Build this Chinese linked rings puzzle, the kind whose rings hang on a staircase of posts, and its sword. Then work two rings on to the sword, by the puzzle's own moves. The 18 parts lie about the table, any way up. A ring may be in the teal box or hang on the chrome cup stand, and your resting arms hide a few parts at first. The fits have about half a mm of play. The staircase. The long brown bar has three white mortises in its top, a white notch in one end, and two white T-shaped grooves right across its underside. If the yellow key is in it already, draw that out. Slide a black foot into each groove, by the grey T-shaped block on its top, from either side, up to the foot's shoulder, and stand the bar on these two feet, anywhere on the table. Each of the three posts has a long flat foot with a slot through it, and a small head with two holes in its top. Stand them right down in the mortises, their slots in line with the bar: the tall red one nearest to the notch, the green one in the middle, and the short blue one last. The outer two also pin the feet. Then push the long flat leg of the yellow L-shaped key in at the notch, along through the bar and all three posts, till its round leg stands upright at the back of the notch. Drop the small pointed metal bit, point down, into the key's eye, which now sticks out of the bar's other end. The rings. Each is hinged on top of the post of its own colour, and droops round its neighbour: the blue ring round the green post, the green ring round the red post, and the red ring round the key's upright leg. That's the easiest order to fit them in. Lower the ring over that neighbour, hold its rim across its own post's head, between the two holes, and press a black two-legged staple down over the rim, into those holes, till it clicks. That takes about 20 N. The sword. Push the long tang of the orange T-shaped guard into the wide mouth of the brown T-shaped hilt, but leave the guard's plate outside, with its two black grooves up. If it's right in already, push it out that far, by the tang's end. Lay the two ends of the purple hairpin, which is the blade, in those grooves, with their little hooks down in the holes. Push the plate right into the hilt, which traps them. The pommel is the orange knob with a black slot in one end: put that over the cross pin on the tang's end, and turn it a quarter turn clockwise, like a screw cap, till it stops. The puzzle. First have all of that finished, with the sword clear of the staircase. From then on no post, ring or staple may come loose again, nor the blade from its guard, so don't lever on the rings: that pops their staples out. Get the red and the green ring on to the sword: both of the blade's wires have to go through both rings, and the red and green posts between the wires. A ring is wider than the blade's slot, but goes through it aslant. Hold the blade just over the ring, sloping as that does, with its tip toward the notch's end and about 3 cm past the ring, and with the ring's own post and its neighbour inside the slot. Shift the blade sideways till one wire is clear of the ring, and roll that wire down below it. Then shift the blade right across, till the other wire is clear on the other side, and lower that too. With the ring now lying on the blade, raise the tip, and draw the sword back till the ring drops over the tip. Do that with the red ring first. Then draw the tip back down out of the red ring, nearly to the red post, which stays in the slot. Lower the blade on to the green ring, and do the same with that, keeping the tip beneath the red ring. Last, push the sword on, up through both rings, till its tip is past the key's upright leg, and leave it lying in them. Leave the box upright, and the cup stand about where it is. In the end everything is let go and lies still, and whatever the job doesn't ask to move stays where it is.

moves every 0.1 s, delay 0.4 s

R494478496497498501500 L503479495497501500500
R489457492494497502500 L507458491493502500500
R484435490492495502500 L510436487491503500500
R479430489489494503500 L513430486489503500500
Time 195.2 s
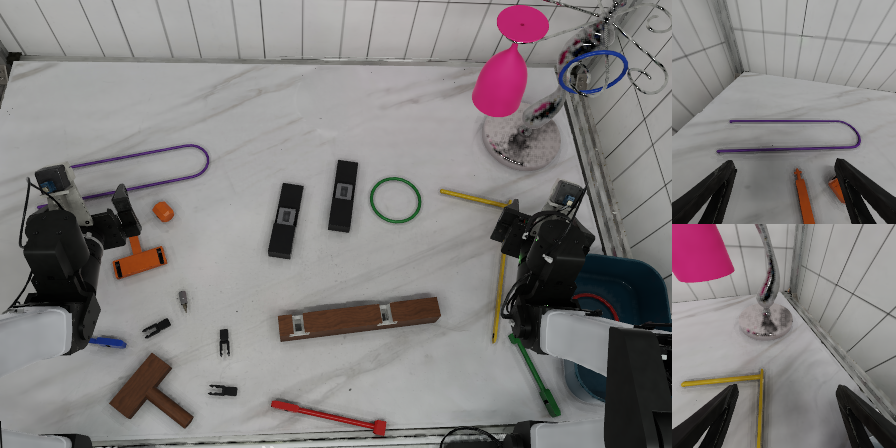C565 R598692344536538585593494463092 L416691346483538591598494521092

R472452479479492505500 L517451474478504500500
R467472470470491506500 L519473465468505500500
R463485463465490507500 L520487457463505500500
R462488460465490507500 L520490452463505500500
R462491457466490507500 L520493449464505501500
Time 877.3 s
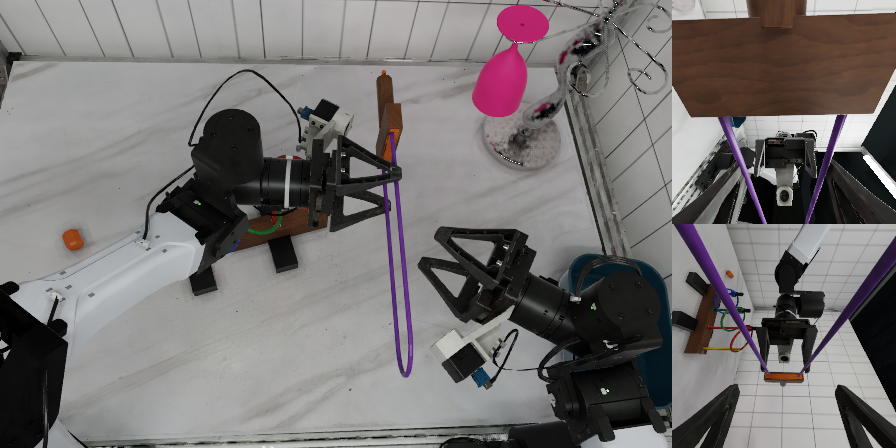C565 R537638305413499549501400499090 L529640323600500495500400499073

R482499510499499500500
R485499511
R489497510
R491495507
R494495504
R494495504
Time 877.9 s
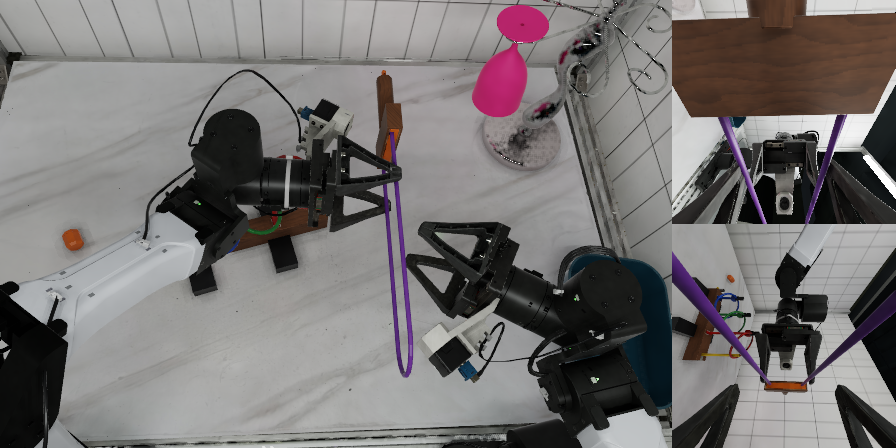C565 R533639307412500547501400502090 L529640323600500495500400499073

R493496504
R492496504
R492497504
R494496502
R496497501
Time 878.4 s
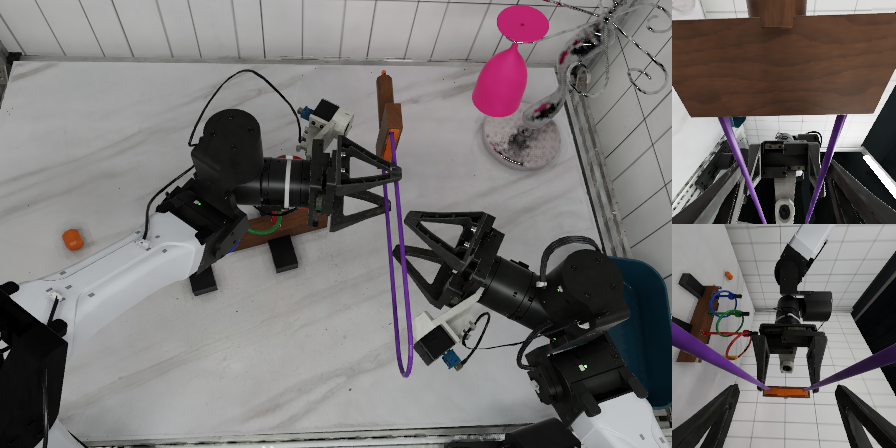C565 R530639309412500548500400502090 L529640323600500495500400499073

R498495499
R498495499
R498496498
R498496498
R499498499
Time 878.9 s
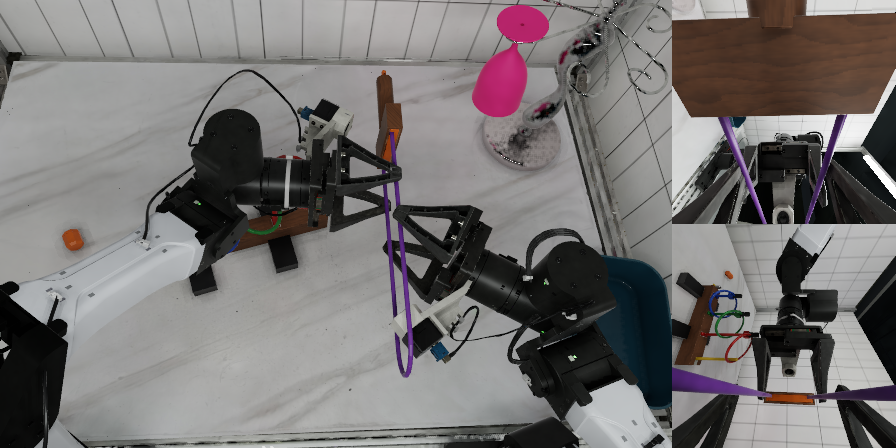C565 R527640311412501548500400503090 L529640323600500495500400499073

R499498499
hold
hold
R500500500500500500470
R500500500500500500470
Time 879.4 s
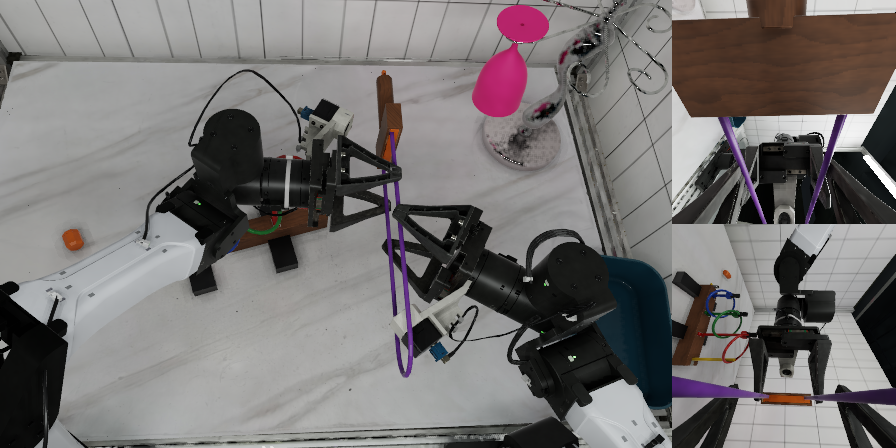C565 R527639311412500548500400502090 L529640323600500495500400499073

R500500500500500500483
R500500500500500500489
R500500500500500500489
R500500500500500500489
hold
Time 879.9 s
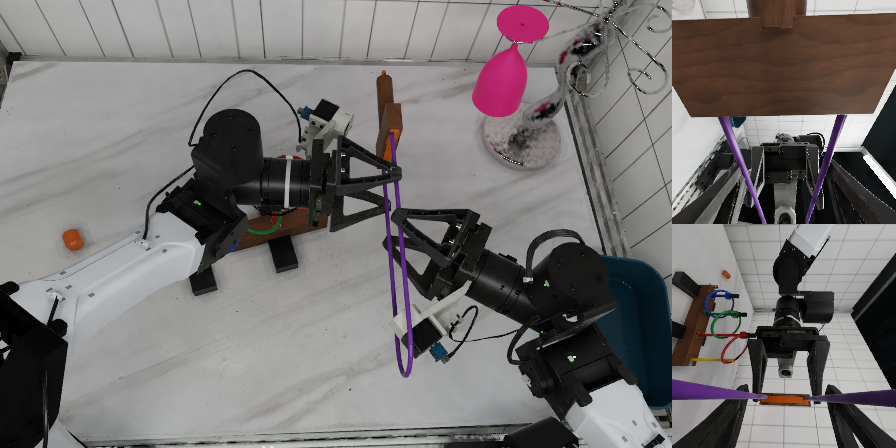C565 R527639311412500548501400501073 L529640323600500495500400499072

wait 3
L500500500500500500518
L500500500500500500518
L500500500500500500513
hold
R501497500 L501502501
R501497500 L501502501
R500498499
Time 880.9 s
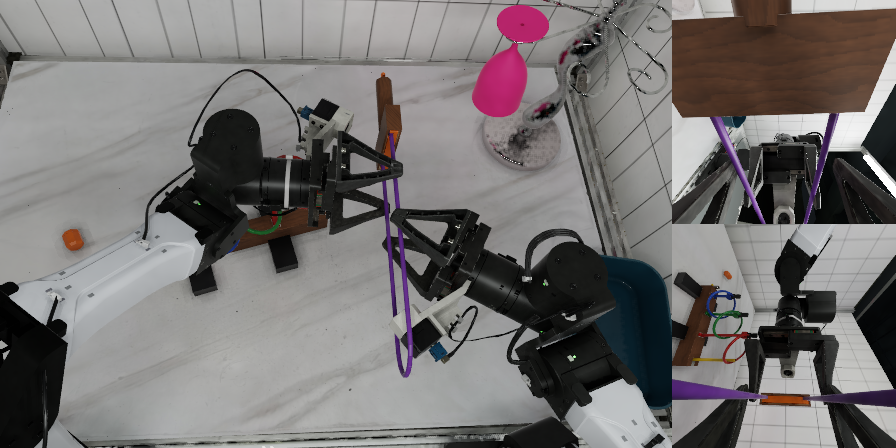C565 R527639311412501548500400502073 L528640323600500495499400498089

R500497499
R500498499 L492502501
R501497500 L484502502
R500498500 L480502500
R500498499 L483500500
L486499498
L489500496
L488502497
L488502498
L488501498
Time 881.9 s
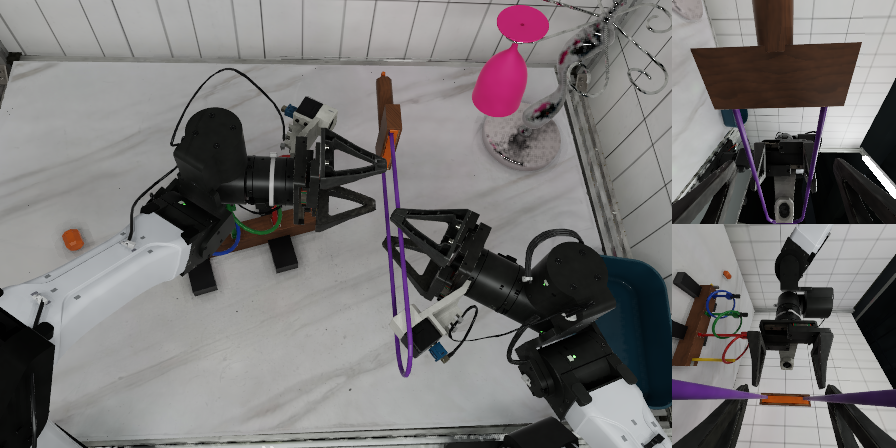C565 R527639311412501548500400502072 L524640324600500497500400498089

L488501497
L489501497
L492501496
L495502496
L497502496
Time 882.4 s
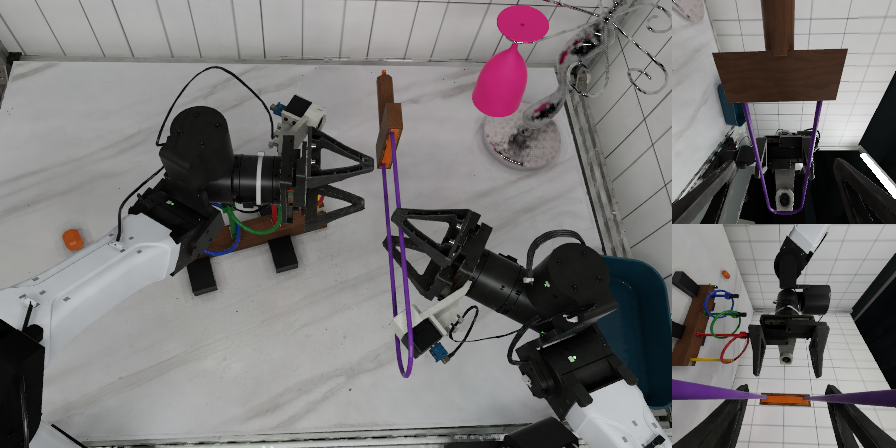C565 R527639311412500548501400501072 L520640324600499496499400498089

L497502497
L497502498
L497502498
L498502498
L499501498
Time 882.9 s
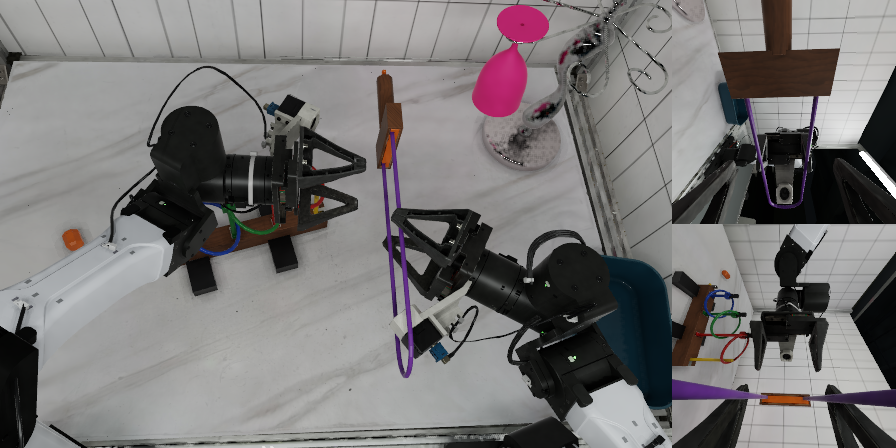C565 R527638311412500548501400501072 L518640324600499496499400498089

hold
hold
hold
hold
hold
